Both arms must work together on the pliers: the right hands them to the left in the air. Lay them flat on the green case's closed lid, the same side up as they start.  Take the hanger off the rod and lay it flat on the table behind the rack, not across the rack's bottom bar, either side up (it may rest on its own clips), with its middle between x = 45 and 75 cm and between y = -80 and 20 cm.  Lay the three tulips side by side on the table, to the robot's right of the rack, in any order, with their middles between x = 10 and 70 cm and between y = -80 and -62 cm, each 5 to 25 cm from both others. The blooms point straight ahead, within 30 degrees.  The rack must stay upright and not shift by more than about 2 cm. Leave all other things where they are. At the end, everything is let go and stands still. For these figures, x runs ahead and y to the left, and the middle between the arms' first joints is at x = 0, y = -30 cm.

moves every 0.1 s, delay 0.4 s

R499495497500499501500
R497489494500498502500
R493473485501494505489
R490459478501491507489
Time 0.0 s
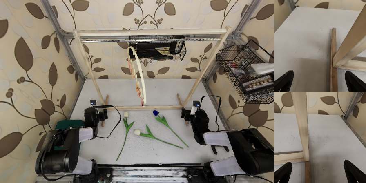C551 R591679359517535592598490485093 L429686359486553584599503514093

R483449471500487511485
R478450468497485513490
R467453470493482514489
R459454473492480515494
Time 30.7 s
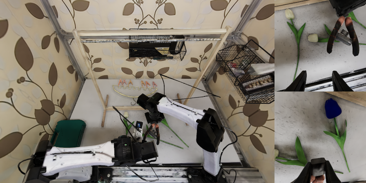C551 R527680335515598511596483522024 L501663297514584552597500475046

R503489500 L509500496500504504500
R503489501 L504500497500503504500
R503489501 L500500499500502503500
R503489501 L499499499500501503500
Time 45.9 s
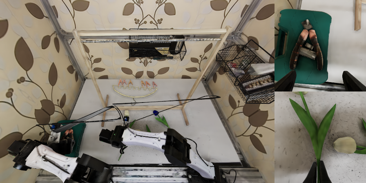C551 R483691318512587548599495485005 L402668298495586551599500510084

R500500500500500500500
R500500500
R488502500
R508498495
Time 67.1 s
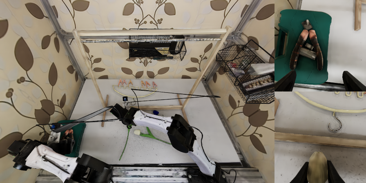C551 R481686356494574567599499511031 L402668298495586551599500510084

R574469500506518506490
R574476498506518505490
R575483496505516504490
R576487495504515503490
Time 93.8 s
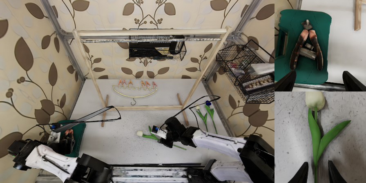C551 R533696312452585519534499594035 L402668298495586551599500510084

R505511494497500498500
R504507496
R501502499
hold
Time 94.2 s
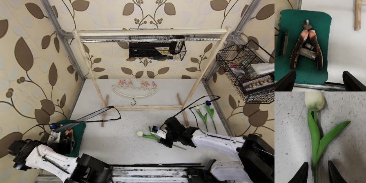C551 R533697312452586519534499594035 L402668298495586551599500510084

hold
R500500500500500500465
R500500500500500500465
R500500500500500500487
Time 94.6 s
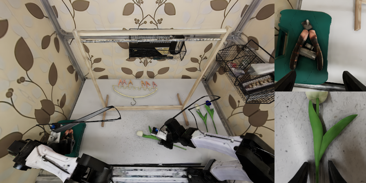C551 R534699311453587517534500594035 L402668298495586551599500510084

R500500500500500500495
R500500500500500500495
R500500500500500500495
R502493499
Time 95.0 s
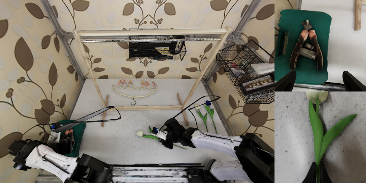C551 R534699311453587517534500594006 L402668298495586551599500510084

R503486499
R506468498
R508451497
R512445500501503501495
R519452499500506500495
R531475497498513499495
R539490498498520499495
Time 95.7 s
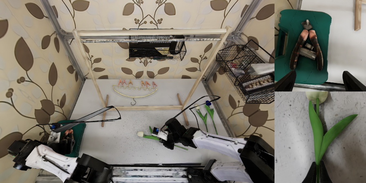C551 R535695310454587517534500594006 L402668298495586551599500510084

R547497503499528500495
R552502505500534500495
R553502508501537500495
R553501509501539500495
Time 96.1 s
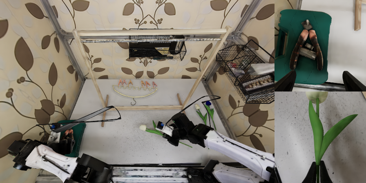C551 R538682312452585522539498592006 L402668298495586551599500510084

R553501510502540501495
R554501510502540501495
R555502509502540501495
R555501510502540501495
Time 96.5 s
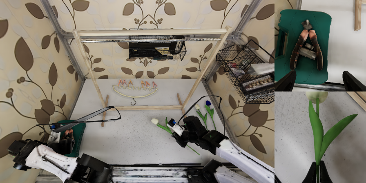C551 R554681314461584539569498573006 L402668298495586551599500510084

R554502510502538501495
R553502509502536501495
R547505511501529500495
R542506514500522499495
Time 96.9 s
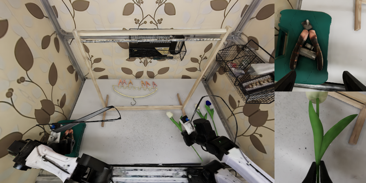C551 R569682317477582553592499540006 L402668298495586551599500510084

R532506518500513499495
R525508520499506499495
R517509520500500499495
R513509521502497499495
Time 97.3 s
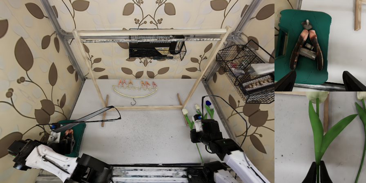C551 R583683319494582557600501509006 L402668298495586551599500510084

R508511518503496498495
R505513516503496498495
R502515512502497498495
R503515510502498498495
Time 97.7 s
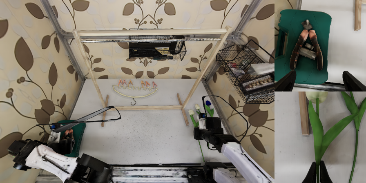C551 R593690322503586550600501494006 L402668298495586551599500510084

R503508510503498498495
R503503509504498498495
R503500505503499498495
R503500503
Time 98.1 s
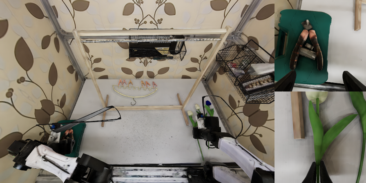C551 R594697325501588547600501495006 L402668298495586551599500510084

R502499502
R502499502
R503498501
R503499501
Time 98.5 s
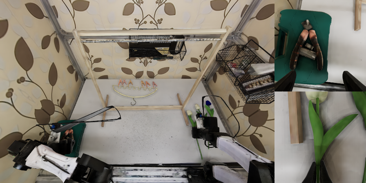C551 R594699327501587549600501496006 L402668298495586551599500510084

R502499501
R502498501
R501498501
R501498501
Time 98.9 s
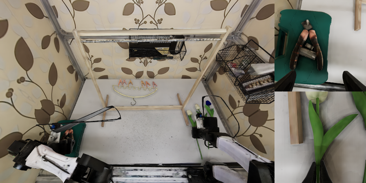C551 R594699327502587549600500496006 L402668298495586551599500510084

R501498501
R501498501
hold
hold
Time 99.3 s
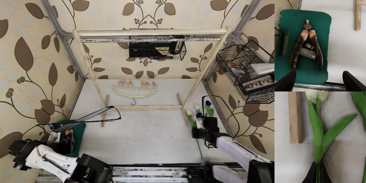C551 R595699327502587549600500497006 L402668298495586551599500510084

hold
hold
hold
hold
R500500500500500500521
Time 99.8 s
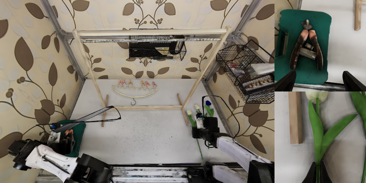C551 R595699327502587550600500497006 L402668298495586551599500510084

R500500500500500500521
R500500500500500500516
hold
hold
hold
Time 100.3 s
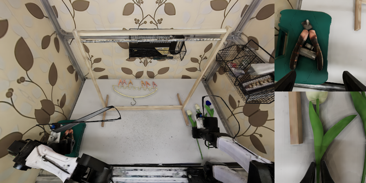C551 R595699327502587550600500497018 L402668298495586551599500510084

R500495499
R500489498
R501475495499500500508
R501463492498500500508
R504455486498499500527
R506456478496498501523
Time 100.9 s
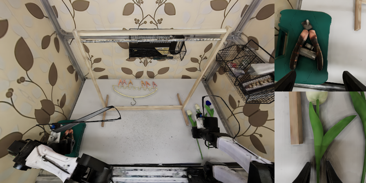C551 R595698327502586551600500497026 L402668298495586551599500510084

R506468472493498501530
R503477471491496502519
R499487475491495503518
R498491480492496503508
